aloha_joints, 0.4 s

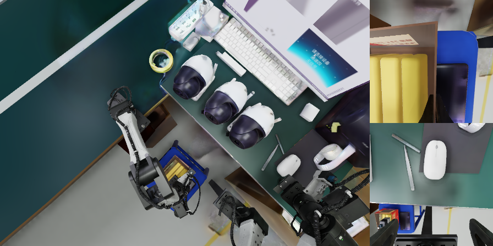R joints -9 54 50 -69 -2 -9, 184 -333 151, 30 -1 -96, -1 -100 1, 93. L joints -109 158 88 -23 -17 -109, -84 -75 -231, 29 -4 -96, -2 -100 4, 3. Camera 37 17 803, 11 10 -99, 67 -74 0
[-1.909, 2.761, 1.531, -0.395, -0.293, -1.904, 0.03, -0.161, 0.946, 0.875, -1.203, -0.039, -0.148, 0.99]

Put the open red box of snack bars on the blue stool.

[-1.907, 2.762, 1.511, -0.466, -0.286, -1.906, 0.01, -0.161, 0.946, 0.875, -1.203, -0.039, -0.148, 1.00]
